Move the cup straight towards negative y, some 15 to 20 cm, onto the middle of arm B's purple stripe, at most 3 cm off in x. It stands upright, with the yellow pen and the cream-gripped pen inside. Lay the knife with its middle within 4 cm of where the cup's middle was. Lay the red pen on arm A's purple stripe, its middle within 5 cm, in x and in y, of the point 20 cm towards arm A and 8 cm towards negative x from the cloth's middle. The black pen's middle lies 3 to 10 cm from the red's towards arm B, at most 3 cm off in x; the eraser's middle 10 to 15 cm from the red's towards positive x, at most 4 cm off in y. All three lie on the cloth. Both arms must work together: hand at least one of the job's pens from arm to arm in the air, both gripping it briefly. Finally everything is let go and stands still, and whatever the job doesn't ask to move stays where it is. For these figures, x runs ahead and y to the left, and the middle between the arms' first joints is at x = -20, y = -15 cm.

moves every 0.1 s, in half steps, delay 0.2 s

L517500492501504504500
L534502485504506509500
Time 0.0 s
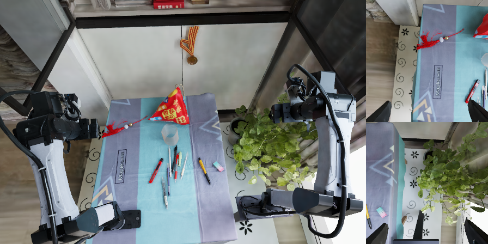C560 R589661348495588546600501509092 L409660333495588548599500511092

L572518484504514509479
L596526486503520508479
L609538486499522506490
L608546492498518504500
L610556498494518505500
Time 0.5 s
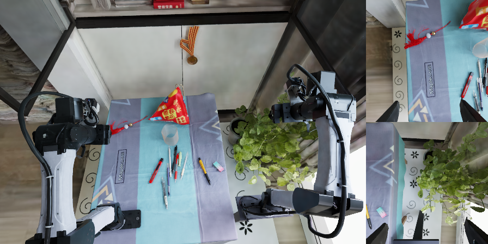C560 R589661348495588546600501509092 L427666331501588547600503493072

L612562504492516506500
L614562503492516506500
L616562501492516506500
L615554497495516506500
L616552499496518505500
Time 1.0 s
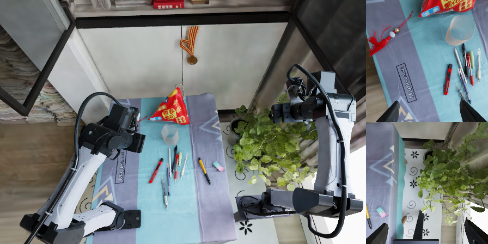C560 R589661348495588546600501509092 L455679330508592539595504470072

L621554492494520502500
L628556487492524499500
L628556487492526499500
L629552489492526499500
L634544493494530499500
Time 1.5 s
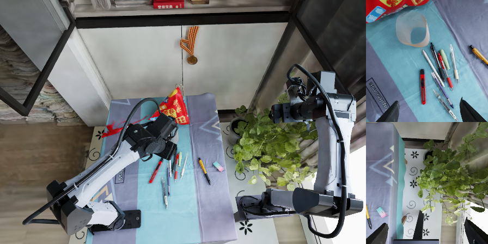C560 R589661348495588546600501509092 L482692328513594531588504452072

L641536495496534498500
L644534496496534495500
L642536494496536495500
L641538492495536496500
L642538489493536498500
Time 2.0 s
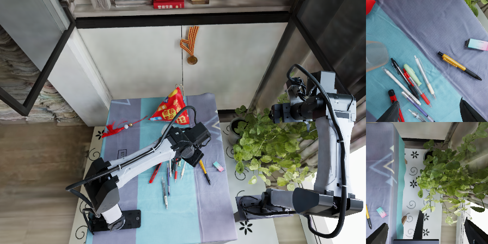C560 R589661348495588546600501509092 L509706326515596522575503434072

L637540490493536498500
L630544488492534499500
L596550488491528502500
L564558490491520504500
L531548492492510506500
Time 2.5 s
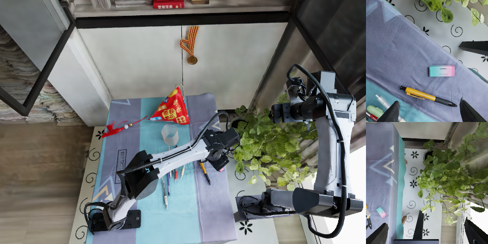C560 R589661348495588546600501509092 L535718324517598513561500420072

L516538495494502505500
L514516495
L515500496
L515494496
L515494496
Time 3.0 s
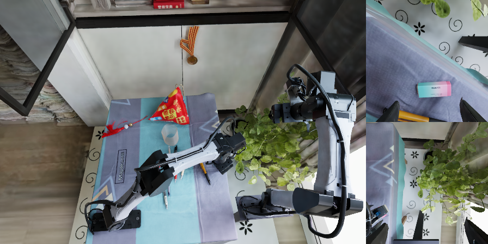C560 R589661348495588546600501509092 L537726324512599509558500419072

L513494498
L512494496
L512496496
L508500497
hold
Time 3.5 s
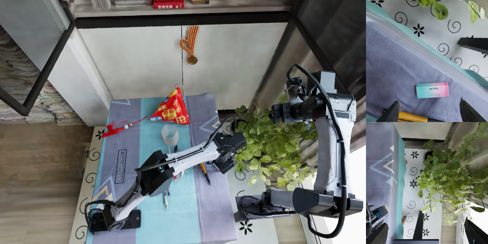C560 R589661348495588546600501509092 L538725324513599509558500419072

hold
hold
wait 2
L498524497496490505500
L494546492493480508500
L491552492493482510500
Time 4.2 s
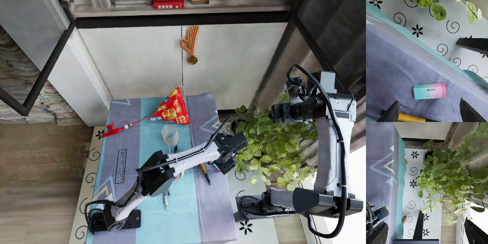C560 R589661348495588546600501509092 L539726323513599508559499419072

L488546491493488510500
L491530494496494508500
L495518496
L498508497
L498504497
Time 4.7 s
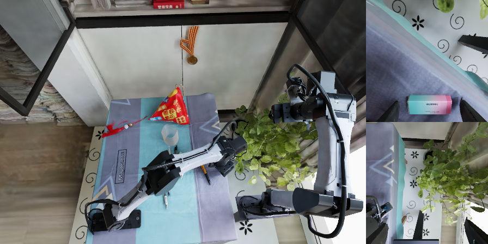C560 R589661348495588546600501509092 L538734322507600505565499424072

L496504498
L496504498
L496504498
L496504498
L496504498
L496504498
L496504498
L496504498
L496504498
L494504499
L494502499
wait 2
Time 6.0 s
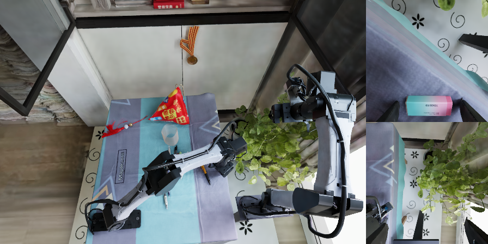C560 R589661348495588546600501509092 L537734322506600505565499424072

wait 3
L500498500500500500460
L500498500500500500460
L501498502500500500460
L501498502500500500460
L502498503502500499460
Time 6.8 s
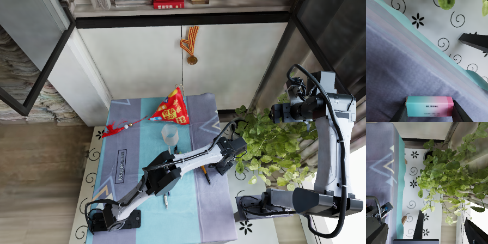C560 R589662348495588546600501509092 L537735321506600504565499424050

L509466506504500492490
L513434508506500485490
L517408510510500480490
L521380512513500473490
R478498497504496502500 L485396526512498479490
R457498492508492501500 L447426542508498487490
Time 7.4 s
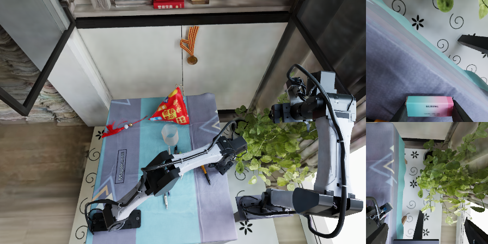C560 R589662348495588546600501509092 L538729322511599507565498424050

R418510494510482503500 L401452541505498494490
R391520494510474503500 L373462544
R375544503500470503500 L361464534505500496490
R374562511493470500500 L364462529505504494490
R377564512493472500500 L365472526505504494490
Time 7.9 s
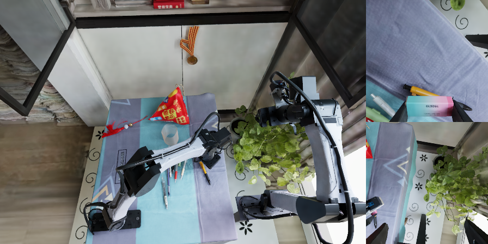C560 R571665348485586548596502527092 L517722327511599508568499427050

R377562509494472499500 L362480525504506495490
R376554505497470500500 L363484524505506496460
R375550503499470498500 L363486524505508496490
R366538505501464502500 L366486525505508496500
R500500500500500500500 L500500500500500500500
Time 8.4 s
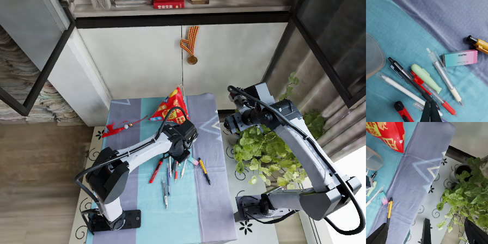C560 R542677350472587541586503551092 L486721331509599508570500429000

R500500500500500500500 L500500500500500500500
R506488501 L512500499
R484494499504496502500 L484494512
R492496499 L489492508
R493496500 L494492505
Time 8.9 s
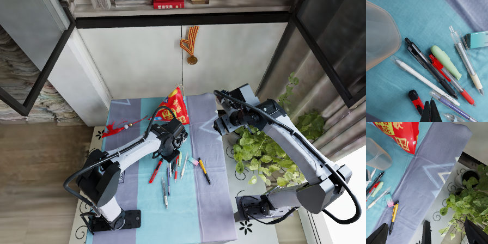C560 R538679351471587539583503555092 L481722331508599507570499429000

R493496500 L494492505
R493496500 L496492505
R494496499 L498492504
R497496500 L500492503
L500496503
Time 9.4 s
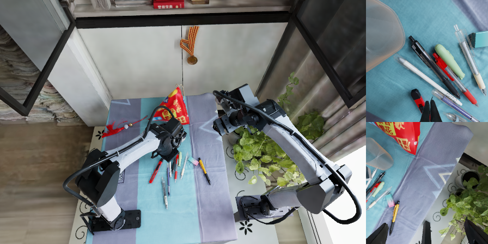C560 R537679351471587540583503556092 L480722331508599507571499430000

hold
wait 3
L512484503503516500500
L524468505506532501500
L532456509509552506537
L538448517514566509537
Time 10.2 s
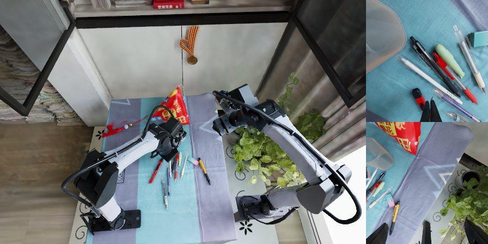C560 R537679351471587540583503556092 L480721332509599507568499426000

L547456513513576510520
L552468509510582513500
L556488505507584512500
L560502503505584514500
L563508501505584514500
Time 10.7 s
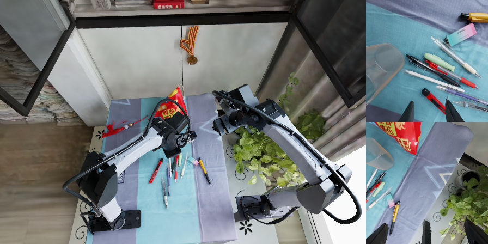C560 R537679351471587540583503556092 L487711334509599511530508405036

L566508501505584514500
L566508501505584514500
L563508501505584514500
L563508501507584512500
L544508499504560509500
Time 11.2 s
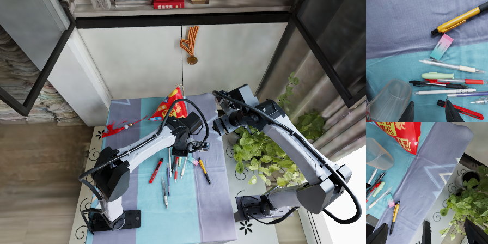C560 R537679351471587540583503556092 L499712334508599510479512403036

L529508499502536506500
L514508499499518506500
L514508499499510506500
L513510498498506504500
L513510498498506504500
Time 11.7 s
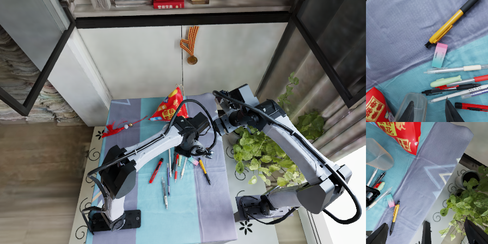C560 R537679351471587540583503556092 L503711334508599511456513411036

L510508497
L506504498
hold
hold
hold
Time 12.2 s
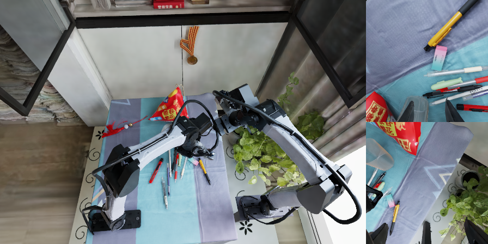C560 R537679351471587540583503556092 L504713334507599510454512412036

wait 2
R522496506
R544492512
R562488519 L525498497500514497500
R569486519 L547498493502528496500
R546492508499494498500 L542536479497534500500
R522498499499492498500 L521576467492532506500
R508502494497492500500 L503584473489516506500
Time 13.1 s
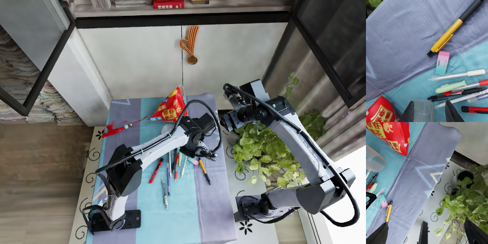C560 R546676355471586542585502553092 L510713333508599510445513417036

R508504494497494500500 L491580477489502506500
R509504496 L494548485491498502500
R509504496 L495526486493498500500
R506504495 L496516488494498499500
R503502498 L496514488493498498500
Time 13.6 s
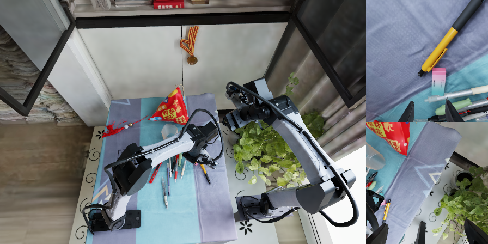C560 R547676354470586541583502556092 L510724331505600508440509421036

L496514488494498499500
L496514488494498499500
L497510490
L500506493
L502502496
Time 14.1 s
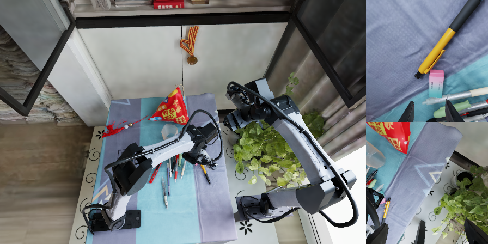C560 R547676354470587540582502557092 L510725330505600506440508421036

hold
hold
hold
hold
L496520498496504505500
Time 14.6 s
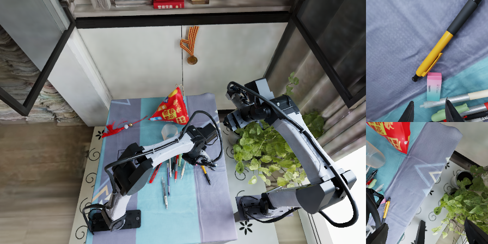C560 R547676354470587540582503557092 L510726329505600505440507420036

L494542495493506510500
L492550493491506512500
L491546494493506510500
L495526496495506506500
L496518498498506504500
L497514500498504504500
L497510500
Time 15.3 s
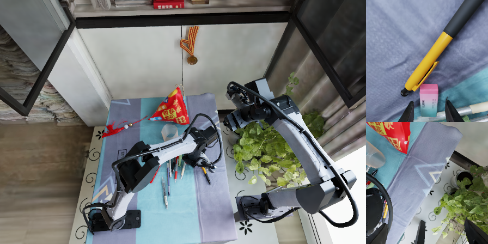C560 R547676354470587540582503557092 L509733328500600501440501420036

L497508500
L497506500
L497506500
L499506498
L499506498
hold
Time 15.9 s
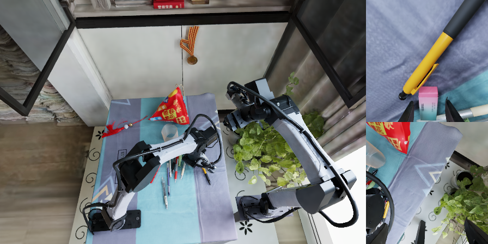C560 R547676354470587540582503557092 L509734328500600500439500420036

hold
hold
hold
hold
hold
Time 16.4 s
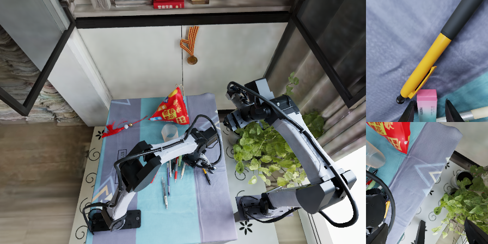C560 R547676354470587540582503557092 L509735328499600500438499421036

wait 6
L501498504
hold
L502498503
hold
hold
hold
hold
L498500501500500500464
L498500501500500500464
L498500501500500500480
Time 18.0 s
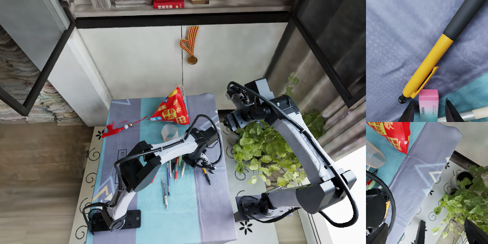C560 R547676354470587540582503557092 L509734328499600500438500421021

L497500500500500500480
L498500501500500500480
L504470505505500494490
L510442507510500487490
L516414511516500481490
L517388512518500474490
L477398519513486480490
L436424525506474491490
L391450521497464500490
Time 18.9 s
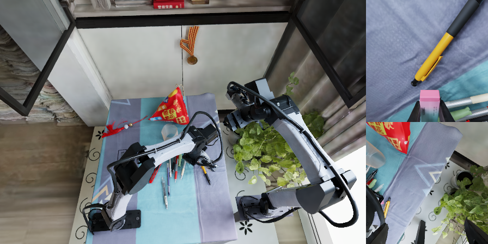C560 R547676354470587540582503557092 L511723330508599507439510422021

L360468517494460502490
R482522496496500495500 L356478514497464500490
R462544493494498492500 L362482518502468496490
R417560492495486494500 L361490514500468497490
R382572493494476495500 L360496512500468497490
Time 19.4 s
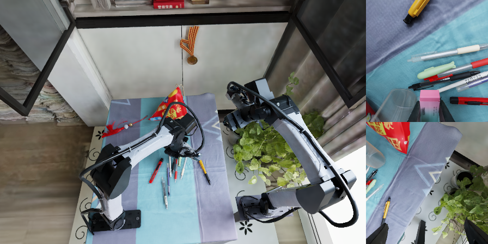C560 R546677354471587540582501557092 L485718335505600506459507409021

R360558497498472497500 L355498503497468500490
R354542498503472500500 L355498496493470500490
R353538500506468501500 L358496496494470499490
R351532501508464501500 L362496498496470498490
R348538493504462502500 L363498507497472500490
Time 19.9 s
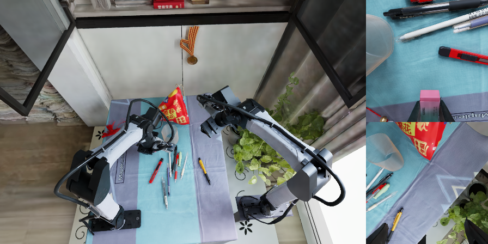C560 R518689354465588533569501572092 L454719339501600505484505401021

R345544486501460504500 L365500516496472501490
R368548491501466504500 L370506519498474501490
R392554495501474504500 L375510526503476500490
R426546500502484503500 L410540510500486500490
R446538501501488502500 L438566491494494499490
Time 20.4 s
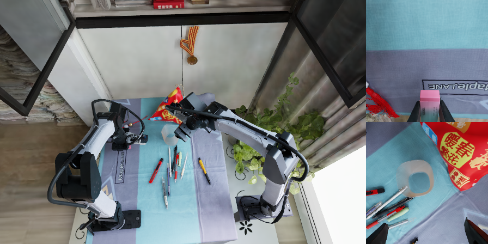C560 R493700354459587526554500584092 L425720342500600502508502400021

R462518496502490503500 L469570478492500499490
R471504494502492503500 L480564473489500498490
R476496491502492503500 L498546484494504499490
R476496491502492503500 L510540487497506500490
R476496491502492503500 L511530484496506498490
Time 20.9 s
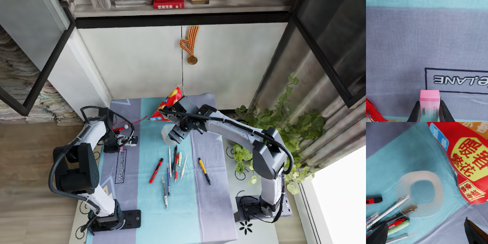C560 R489705356459588525552500585092 L417730344499600501510501401021

R477498489502492503500 L507520482494502499490
R481498492502494503500 L506512485
R489500496 L506510488
R494502499 L505510486
L505510486
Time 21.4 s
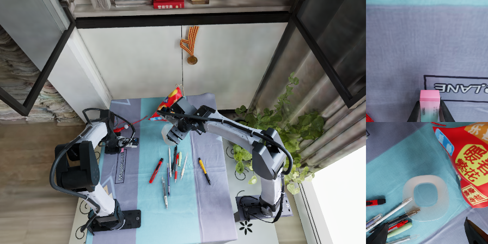C560 R486705354457587525550500587092 L417733343499600501509501400021

L504508489
L504504495
hold
hold
hold
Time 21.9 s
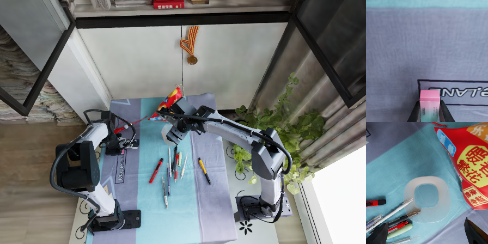C560 R486705355457587525549500587092 L418734342500600499509499400021

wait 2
R490526510500496500500
R479552523497490500500
R473574520496490498500
R474580515496494495500
R481558512
R487538510
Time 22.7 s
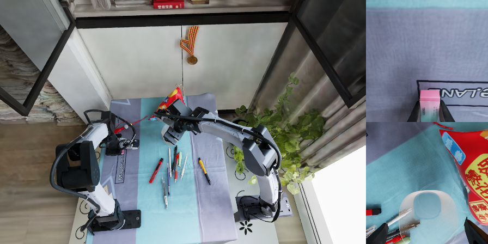C560 R480715358455586522545501589092 L418734342500600499509499400021

R494516505
R497506502
hold
R501504502
R501504502
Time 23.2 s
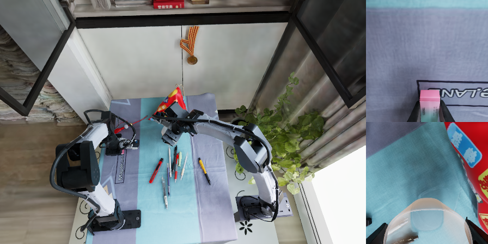C560 R479719359455587522545501589092 L418734342500600499509499400021

R503506500
R503506500
R503504500
R503504500
R503504500
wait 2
R503502500500500500470 L500498500500500500520
R502502499500500500470 L500498500500500500520
R502502499500500500486 L500498500500500500516
R504504499499500498492
R503504498499500498492
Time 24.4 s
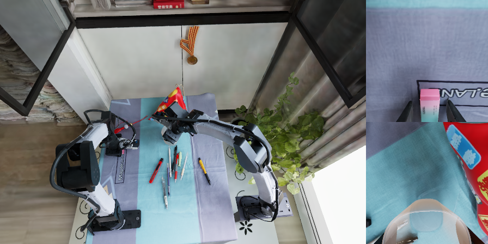C560 R478719359455587522545501589070 L418734342500600499509499400039

R502502499500500500492
R500468500504500505490 L498474501507500500500
R498436501508500511490 L500450503514500502500
R498408501512500516490 L498406514516500501500
R498382501517500520490 L497378520510500500500
R531394515515504516490 L515394531512486499500
R565424527510508510490 L535420534513472498500
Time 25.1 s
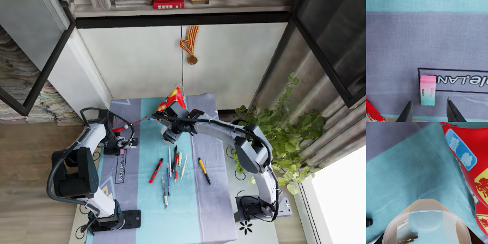C560 R478714359453585524545500589070 L418723341499600501509501400039

R607464520501506502490 L572446514505452494481
R638486517494506495490 L596454508503436490481
R643484508495502496490 L614474520506422488491
R636476501497496500490 L623494528508414487500
R629474496498494501490 L627500523504408485500
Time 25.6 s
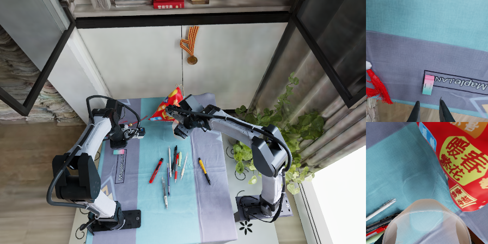C560 R498710362456586526550499587070 L433713343500600504531504405021

R628478495497494500490 L630502521501406484500
R603490501502494503490 L630502518498406484500
R574498510508492507490 L632500517501406484500
R545520504505492506490 L626500519503404488500
R530536497498494504490 L620500518503404490500
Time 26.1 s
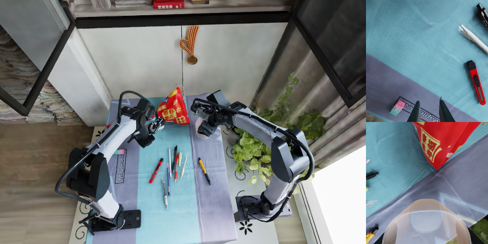C560 R521712364458587525550499587070 L460714345503600506572502431021

R506532485495492504490 L618498522503406490500
R490528480495492504490 L619500523504408489500
R490520483495494504490 L580534510499424496500
R496514485495496504490 L542568499494440502500
R496506488 L513574498492464503500
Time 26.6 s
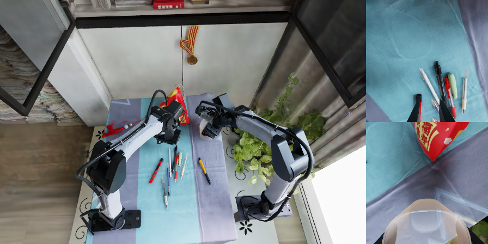C560 R524718364457587524547499588070 L486715345507599509596496474021

R496504488 L501570492492484503500
R496504488 L496546495494494502500
R496504488 L496528498495498504500
R496502491 L497520500
R496498495 L497520500
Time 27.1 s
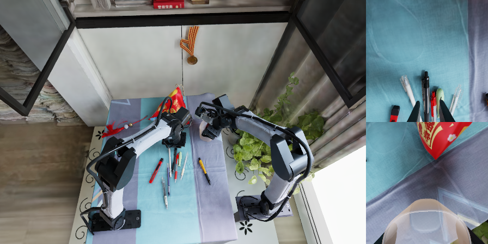C560 R524719363456587523546500589070 L488723344506599508599495487021

R498498497 L499518498
L497518500
L498514501
L500508500
R501496502
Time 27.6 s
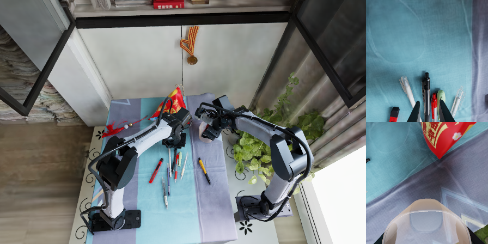C560 R523719363455587521546502589070 L488726344505600506599496487021

R500496500
R500496500
hold
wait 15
R501500502500500500522 L496520495495500504500
R501500502500500500522 L492542489490500507500
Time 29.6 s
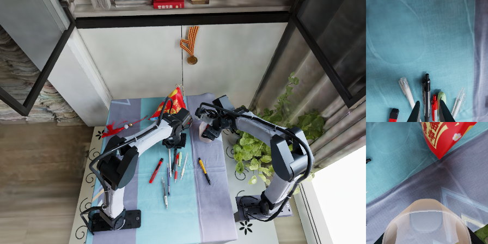C560 R523719363455587522546501589070 L488726344505600506599496488021

R501500502500500500514 L490548487489500508500
L492540489489500508500
R500472503507500502500 L496522495494500505500
R498442504515500506500 L499512498
R498400504525500514500
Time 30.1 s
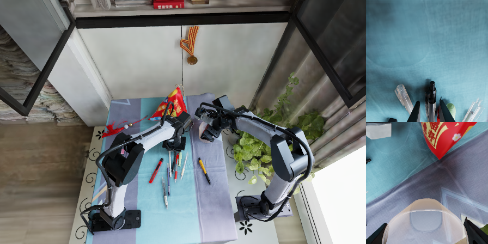C560 R523718363455587522546501589091 L486734342500600500599500488021

R500376500532500516500
R502374496521500512500
R502382493508500504500
R498422504499500498500
R492448516499500498500
